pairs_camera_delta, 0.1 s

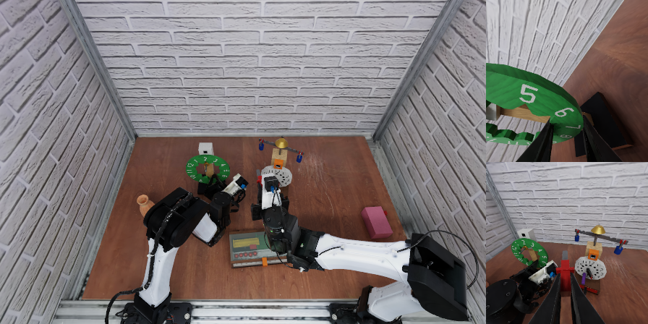R 58 74 757, -20 -69 70, 98 -15 13, 13. L -97 68 975, -15 -69 71, 53 55 65, 38. Camera 896, 0 -62 -79

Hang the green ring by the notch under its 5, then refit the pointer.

R: grip=-13 | L: position x=+9 y=-13 z=-19 rotation rx=+2.0 ry=+9.4 rz=-8.1 grip=-11
